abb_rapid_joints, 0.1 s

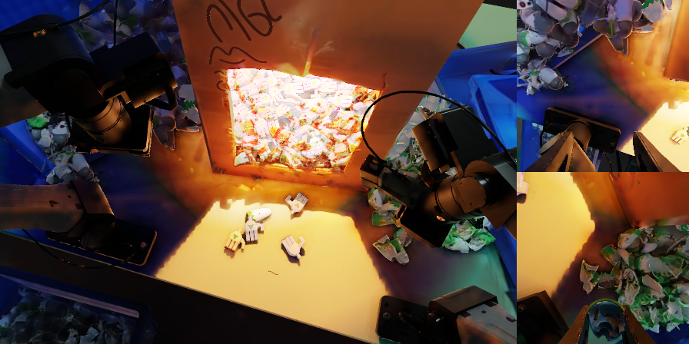R joints 35 59 48 -68 0 -36, 147 -208 131, 15 10 -98, 94 -32 11, 30. L joints -42 56 59 -91 -15 -56, 121 259 188, 20 16 -97, 26 -96 -11, 56. Camera -113 -30 717, 41 12 -90, 27 -96 0
T_ROB_R: MoveAbsJ [35.4,58.7,47.5,-68.1,0.4,-36.4], vmax, fine, tool0;
T_ROB_R: g_MoveTo 30.3;
T_ROB_L: MoveAbsJ [-41.8,56.0,59.3,-90.7,-14.5,-55.9], vmax, fine, tool0;
T_ROB_L: g_MoveTo 55.7;

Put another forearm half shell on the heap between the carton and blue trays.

T_ROB_R: MoveAbsJ [19.9,57.4,45.6,-69.2,-3.8,-45.6], vmax, fine, tool0;
T_ROB_R: g_MoveTo 25.1;
T_ROB_L: MoveAbsJ [-56.2,57.6,58.7,-92.2,-11.5,-70.6], vmax, fine, tool0;
T_ROB_L: g_MoveTo 56.1;
